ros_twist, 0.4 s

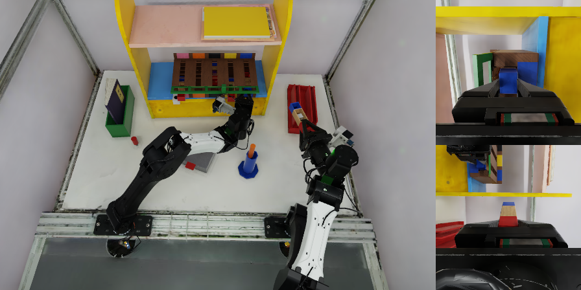R 257 -301 294, 97 26 -5, 5 1 100, 24. L 465 -136 193, 98 -18 0, 0 0 -100, 24. Camera -198 -24 969, 49 -1 -87, 1 -100 1

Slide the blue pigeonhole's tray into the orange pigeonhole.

right_twist: {linear: {x: 0.000, y: 0.000, z: 0.000}, angular: {x: 0.00, y: 0.00, z: 0.00}}
right_gripper: {position: 0.019}
left_twist: {linear: {x: -0.028, y: 0.002, z: 0.006}, angular: {x: 0.00, y: 0.00, z: 0.00}}
left_gripper: {position: 0.022}
